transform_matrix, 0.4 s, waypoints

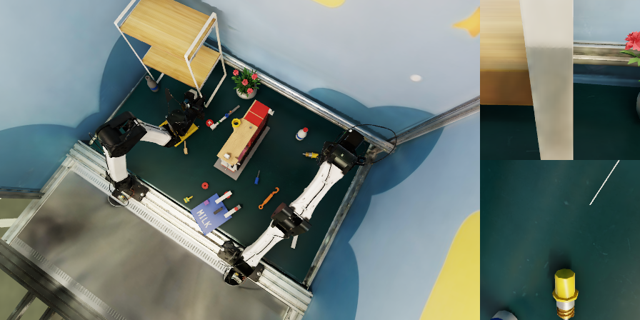R 551 -380 132, 33 -9 -94, -89 -36 -28, 43. L 503 219 98, 99 9 -9, 9 -100 3, 13. Camera 183 -180 1007, 18 11 -98, 53 -84 1
right matrix: 0.318 -0.888 0.332 0.551 -0.927 -0.364 -0.086 -0.380 0.197 -0.281 -0.939 0.132; gripper: 0.043
left matrix: 0.090 0.091 0.992 0.503 0.038 -0.995 0.088 0.219 0.995 0.030 -0.093 0.098; gripper: 0.013

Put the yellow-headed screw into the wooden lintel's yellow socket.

right matrix: 0.318 -0.888 0.331 0.551 -0.927 -0.364 -0.086 -0.380 0.197 -0.280 -0.940 0.132; gripper: 0.042
left matrix: 0.082 0.032 0.996 0.502 0.013 -0.999 0.031 0.199 0.997 0.010 -0.082 0.100; gripper: 0.000
